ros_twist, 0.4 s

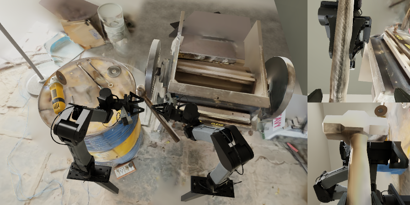R 291 18 212, 18 98 3, 1 2 -100, 27. L 319 79 185, 6 -100 -1, -3 0 -100, 92. Camera -148 -12 988, 52 3 -85, 10 -99 2

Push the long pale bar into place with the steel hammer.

right_twist: {linear: {x: 0.000, y: -0.002, z: -0.005}, angular: {x: 0.00, y: 0.00, z: 0.00}}
right_gripper: {position: 0.000}
left_twist: {linear: {x: 0.000, y: 0.000, z: 0.000}, angular: {x: 0.00, y: 0.00, z: 0.00}}
left_gripper: {position: 0.092}
